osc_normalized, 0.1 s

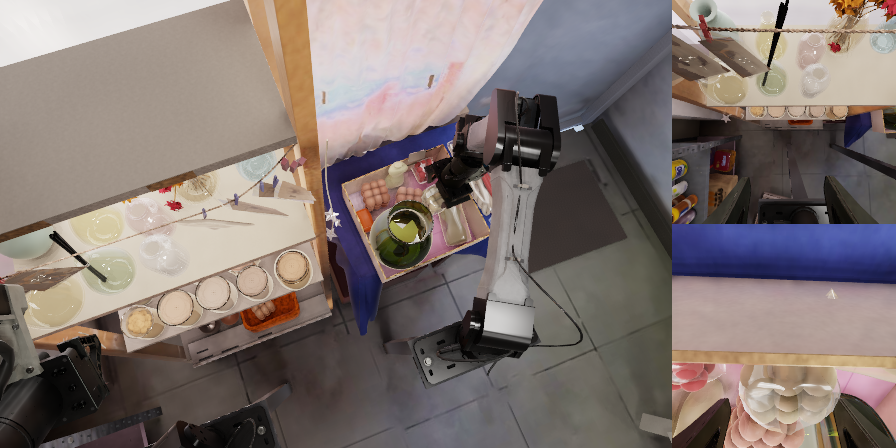R 340 -397 -291, -2 17 -99, -100 -8 0, 74. L 171 270 255, 52 -1 -85, 0 -100 1, 54. Camera 70 -3 751, 26 -11 -96, -36 -93 1

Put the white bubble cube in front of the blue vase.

[-0.002, 0.001, 0.003, 0.000, 0.000, 0.000, -0.59, 0.000, 0.000, 0.000, 0.000, 0.000, 0.000, -0.19]
